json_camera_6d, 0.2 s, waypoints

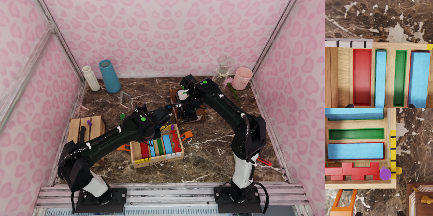R 87 56 880, -37 59 72, -18 -81 56, 32. L -62 126 859, -3 25 97, 98 -19 8, 51. Camera 940, -2 -55 -83
{"right": {"position": [0.087, 0.056, 0.880], "rotation": [-0.912, -0.079, -0.402, -0.179, -0.806, 0.564], "gripper": 0.032}, "left": {"position": [-0.062, 0.126, 0.859], "rotation": [-0.201, -0.950, 0.238, 0.979, -0.188, 0.076], "gripper": 0.051}}

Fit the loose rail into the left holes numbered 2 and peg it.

{"right": {"position": [0.064, 0.052, 0.886], "rotation": [-0.926, -0.037, -0.375, -0.189, -0.814, 0.550], "gripper": 0.032}, "left": {"position": [-0.086, 0.101, 0.861], "rotation": [-0.157, -0.951, 0.265, 0.987, -0.145, 0.062], "gripper": 0.052}}
